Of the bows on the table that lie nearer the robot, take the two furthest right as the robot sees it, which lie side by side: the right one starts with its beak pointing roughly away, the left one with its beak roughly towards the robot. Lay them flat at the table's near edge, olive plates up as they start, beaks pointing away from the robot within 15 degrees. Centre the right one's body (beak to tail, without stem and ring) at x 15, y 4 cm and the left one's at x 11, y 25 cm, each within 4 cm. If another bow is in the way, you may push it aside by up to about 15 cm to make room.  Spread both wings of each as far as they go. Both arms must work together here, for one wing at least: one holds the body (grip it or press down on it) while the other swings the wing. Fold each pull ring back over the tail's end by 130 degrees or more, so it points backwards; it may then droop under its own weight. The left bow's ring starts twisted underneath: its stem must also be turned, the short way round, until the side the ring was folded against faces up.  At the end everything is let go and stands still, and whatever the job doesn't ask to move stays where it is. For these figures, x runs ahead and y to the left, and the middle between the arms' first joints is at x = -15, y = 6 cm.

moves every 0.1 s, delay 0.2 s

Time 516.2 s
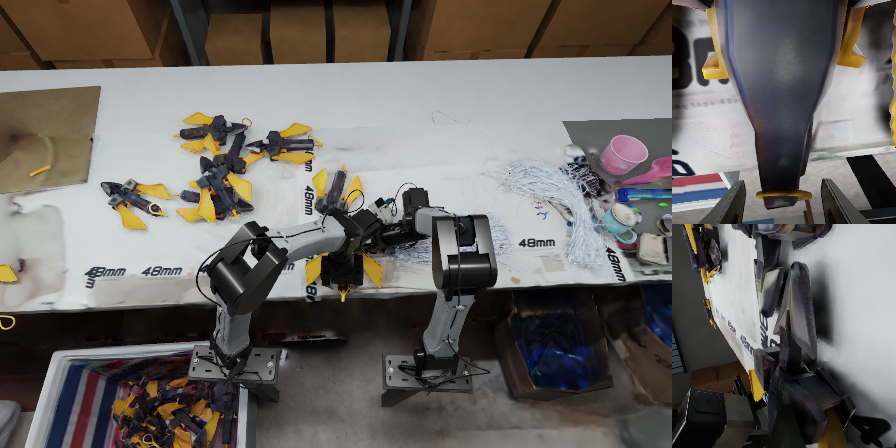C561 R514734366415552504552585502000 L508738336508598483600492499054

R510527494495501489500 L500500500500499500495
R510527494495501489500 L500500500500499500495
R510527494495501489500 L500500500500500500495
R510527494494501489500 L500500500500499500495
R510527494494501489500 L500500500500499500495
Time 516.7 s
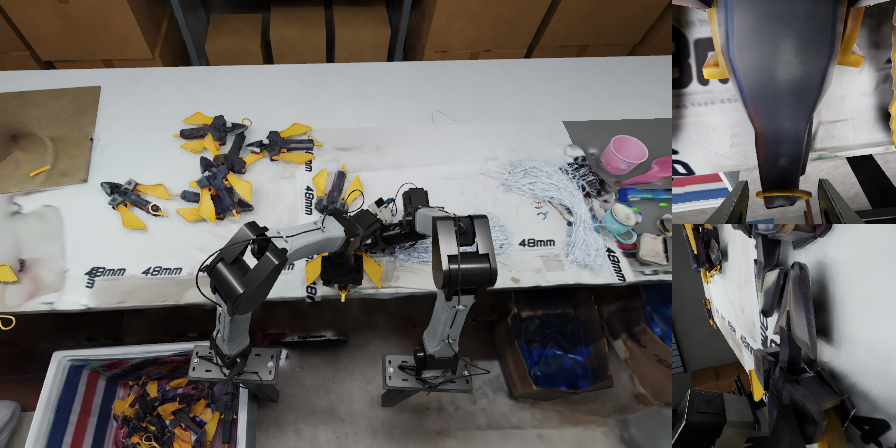C561 R514734366415552504552585502000 L508738336508598483600492499048

R510527494495501489500 L500500500500500500495
R510527494495501489500 L500500500500500500495
R510527494495501489500 L500500500500500500495
R510527494495501489500 L500500500500500500495
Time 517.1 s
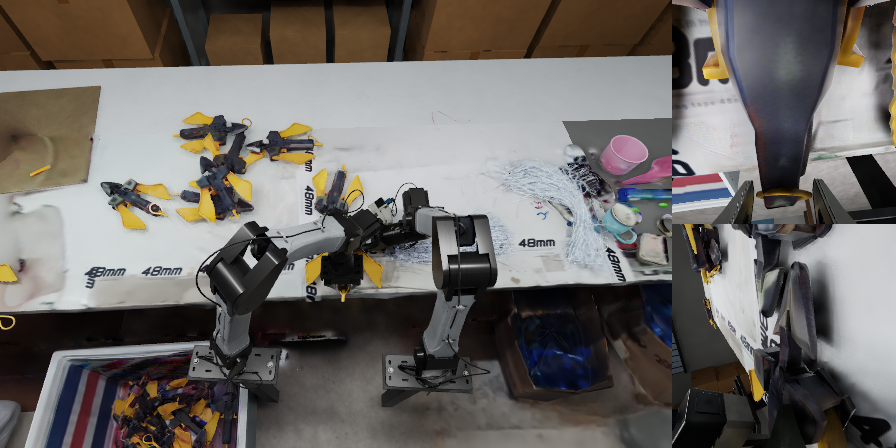C561 R514734366415552504552585502000 L508738336508598483600492499041

R510527494494501489500 L500500500500500500495
R510527494494501489500 L500500500500500500495
R510527494495501490500 L500500500500500500495
R510527494495501489500 L501500500500500500495
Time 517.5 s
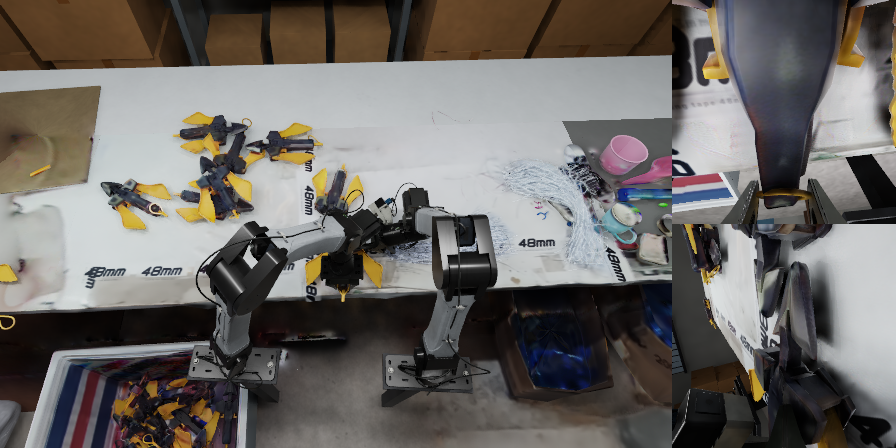C561 R514734366415552504552585502000 L508738336508598483600492499034

R510527494495501489500 L501500500500500500495
R510527494494501489500 L500500500500500500495
R510527494495501489500 L500500501500500500509
R510527494495501489500
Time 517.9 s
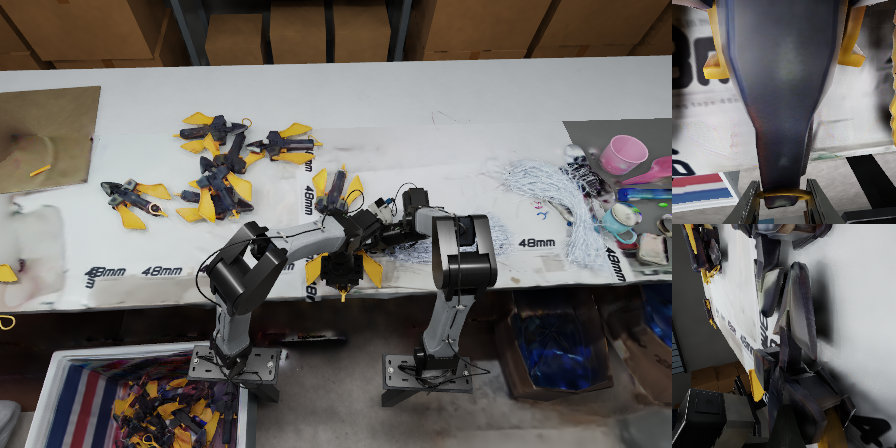C561 R514734366415552504552585502000 L508738336508598483600492499033

R510527494495501489500
R510527494495501489500
R510527494495501489500
R510527494494501489500
R510527494494501489500
R510527494495501489500
R510527494495501489500 L500497499508499500500
R510527494495501489500 L500495499516498500500
R510527494495501489500 L499492498522497501500
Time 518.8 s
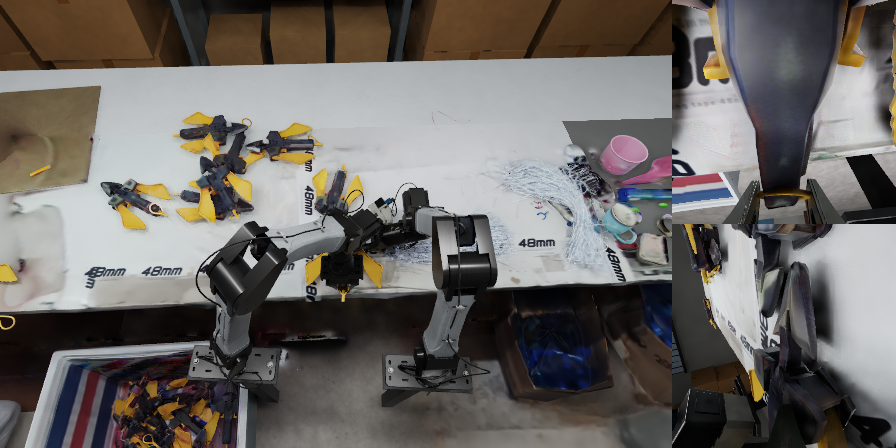C561 R514734366415552504552585502000 L508738336508598483600491499034

R510527494495501489500 L498491497524497502500
R510527494495501489500 L498491497525497503500
R510527494494501489500 L498491496525497502500
R510527494494501489500 L498491495524497502500
